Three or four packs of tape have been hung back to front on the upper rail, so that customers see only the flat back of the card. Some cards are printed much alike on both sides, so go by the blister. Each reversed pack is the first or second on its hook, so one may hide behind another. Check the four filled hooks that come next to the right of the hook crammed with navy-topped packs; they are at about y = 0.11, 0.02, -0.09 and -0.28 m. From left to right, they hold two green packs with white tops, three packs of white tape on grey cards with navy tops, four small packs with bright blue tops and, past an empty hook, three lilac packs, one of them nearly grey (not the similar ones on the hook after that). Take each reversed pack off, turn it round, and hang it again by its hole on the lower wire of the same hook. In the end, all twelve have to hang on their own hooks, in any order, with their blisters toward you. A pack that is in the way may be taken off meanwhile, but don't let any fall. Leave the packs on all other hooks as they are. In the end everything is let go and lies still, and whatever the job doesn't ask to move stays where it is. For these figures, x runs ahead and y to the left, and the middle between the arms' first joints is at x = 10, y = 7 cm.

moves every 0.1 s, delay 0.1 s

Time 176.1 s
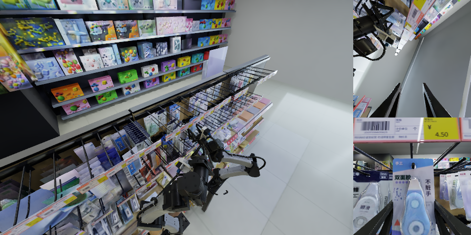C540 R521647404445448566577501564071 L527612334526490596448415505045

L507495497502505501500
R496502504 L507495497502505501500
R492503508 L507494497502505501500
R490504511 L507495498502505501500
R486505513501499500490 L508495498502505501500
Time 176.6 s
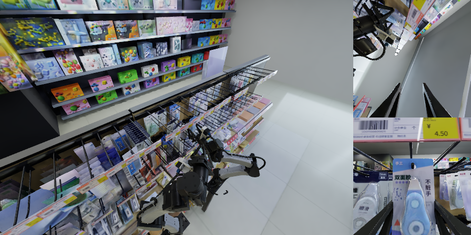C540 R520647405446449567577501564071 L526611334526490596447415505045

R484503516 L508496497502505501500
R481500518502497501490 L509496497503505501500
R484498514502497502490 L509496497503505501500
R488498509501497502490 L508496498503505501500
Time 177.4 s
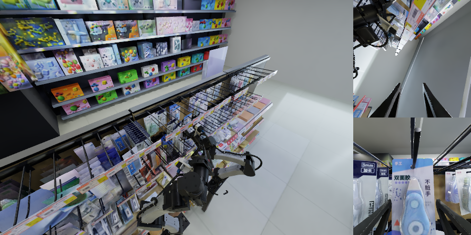C540 R514649412446448566577502564086 L527612334526490596447415505045

R497501501 L507494497502505501500
R497501501 L507494497502505501500
R501505496 L507494497502505501500
R504510492 L507496498502504501500
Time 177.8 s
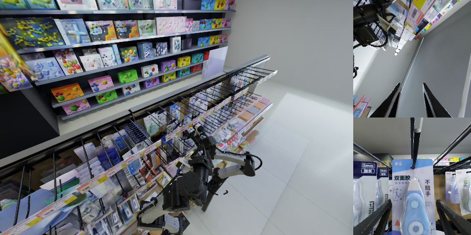C540 R514649412446448566577502564086 L527611334526490596447415505045

R509513487 L508496498502504501500
R511517485 L508496498502505501500
R520518475 L508496498502505501500
R528517466500502497500 L508496497502505501500
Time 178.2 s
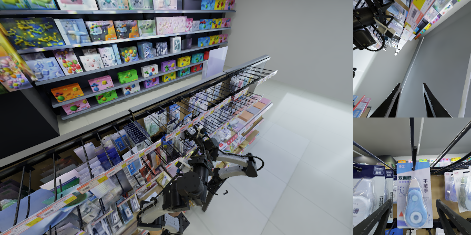C540 R518650406445446563574503567086 L527612334526490596447415505045

R533517485497503493505 L508496497503505501500
R534517511494506490505 L508496497503505501500
R529522531490508486500 L508496498503504501500
R519525532488503484500 L507494497503505501500
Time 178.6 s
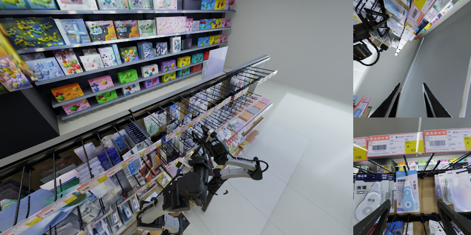C540 R535649404450446568578505562089 L527612334526490596447415505045

R509527526487497483500 L507494497503505501500
R506527521487494485500 L506494497502505501500
R503526516487491487500 L506494498502505501500
R502524514487490489500 L506494498502505501500
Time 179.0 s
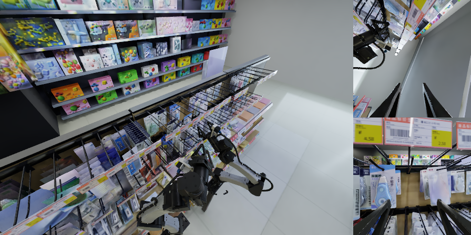C540 R543652413450458575583501556089 L527612334526490596447415505045

R504521513488490491500 L508496497502505501500
R505518511488489492500 L509496497503505501500
R506516513488489493500 L510496497503505501500
R505516515488489493500 L509496498503504501500
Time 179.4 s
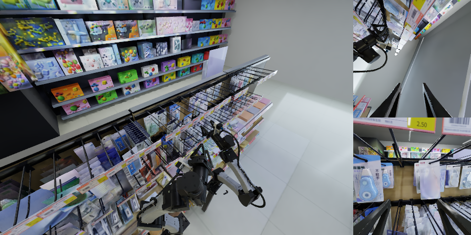C540 R550654419448468579584499555089 L527612334526490596448415505045

R508517518486489492500 L507495498503505501500
R512518521486489492500 L506494498502505501500
R517516522486490492500 L507495497502505501500
R517517522486490492500 L507494497502505501500
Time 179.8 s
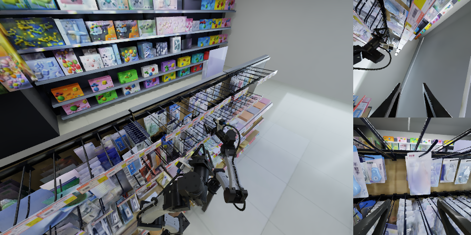C540 R558657427445481582583498555089 L527612334526490596447415505045

R503514517489490495500 L508496497503505501500
R490510513493491497500 L507496498503505501500
R483508508497493498500 L507496498502505501500
R487504506499497498500 L507495497502505501500
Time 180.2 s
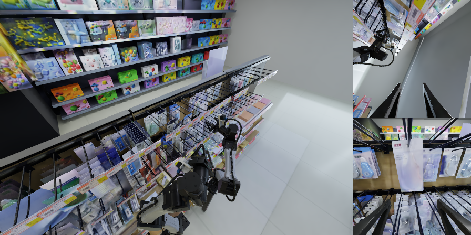C540 R558660433438491578578502562090 L527612334526490596448415505045

R495502505 L507494497502505501500
R501502506 L508495497503505501500
R503503505 L508495498503505501500
R503503505 L508496498503505501500
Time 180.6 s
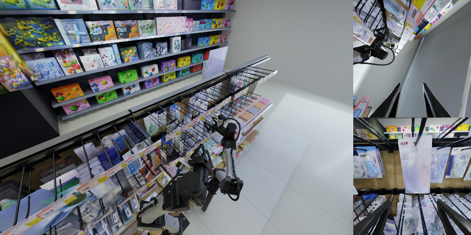C540 R556659433437491577578501563090 L527612334526490596448415505045

R503503505 L508495497503505501500
R502503504 L508495497503505501500
R502503504 L508494497503505500500
R502504504 L507494497502505501500
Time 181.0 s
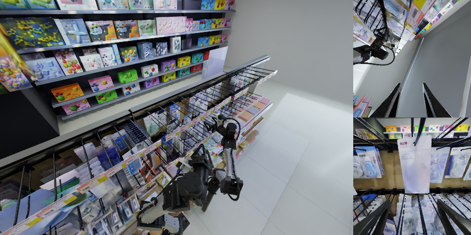C540 R556659433437491577578501563090 L527612334526490596447415505045

R502503504 L507495497502505501500
R502503504 L506495498502504501500
R502503504 L507496498502504501500
R502503504 L507496498502505501500
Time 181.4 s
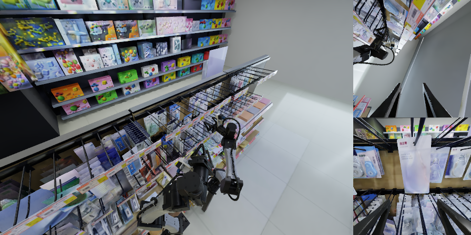C540 R556660433438491578578501563090 L527612334526490596447415505045

R502503504 L508496497502505501500
R502503503 L508496497502505501500
R501502502 L508495497503505501500
L507495498503504501500
L507495498503504501500
